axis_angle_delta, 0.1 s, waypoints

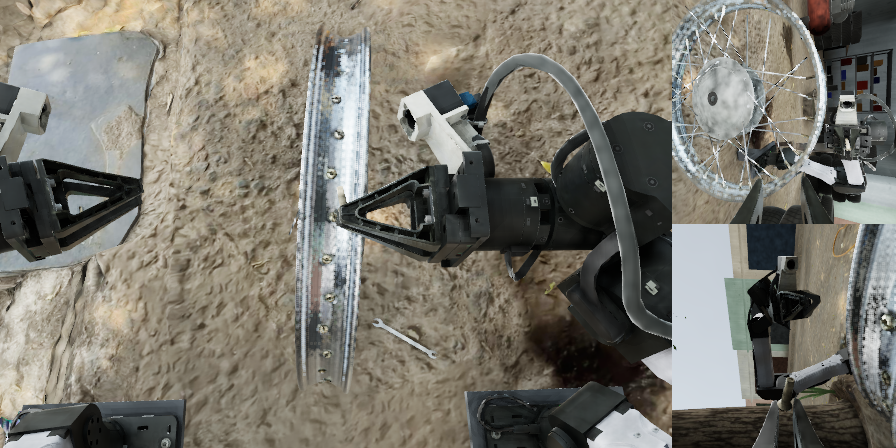R 188 -22 523, 2 100 -2, 4 -2 -100, 9. L 231 180 476, 34 -88 -33, -7 -37 93, 25. Camera 60 -1 870, 33 -2 -94, -3 -100 1

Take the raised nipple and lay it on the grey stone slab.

right position: -2.4 2.9 2.7; rotation: 0.45 -0.62 0.65 13.3; gripper: 0.0
left position: -3.6 -3.3 5.7; rotation: -0.44 -0.64 -0.63 8.9; gripper: 2.6
